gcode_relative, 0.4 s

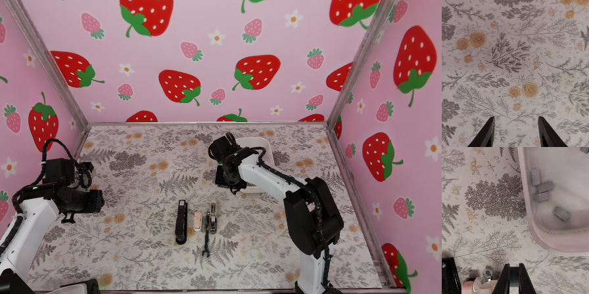R 365 -91 103, 33 6 -94, -13 -99 -10, 12. L 272 344 141, 41 0 -91, 0 -100 0, 49. Camera -121 -59 885, 64 0 -77, -1 -100 0

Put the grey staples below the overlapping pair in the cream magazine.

T1 G91 G1 X-47.6 Y26.0 Z0.6 A0.7 B-2.2 C2.7 S8.6
T2 G91 G1 X0.0 Y0.0 Z0.0 A0.0 B0.0 C0.0 S50.0
